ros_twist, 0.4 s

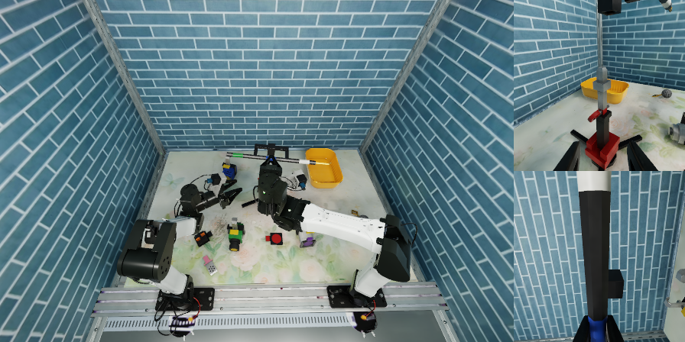R 349 1 355, 99 -11 -2, -1 4 -100, 14. L 352 126 204, 49 -87 2, -87 -49 -1, 42. Camera -127 61 877, 64 -2 -77, -2 -100 1

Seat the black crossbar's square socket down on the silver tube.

right_twist: {linear: {x: 0.012, y: 0.004, z: -0.021}, angular: {x: -0.02, y: 0.02, z: 0.00}}
right_gripper: {position: 0.000}
left_twist: {linear: {x: -0.003, y: 0.001, z: -0.004}, angular: {x: 0.01, y: -0.01, z: 0.00}}
left_gripper: {position: 0.043}
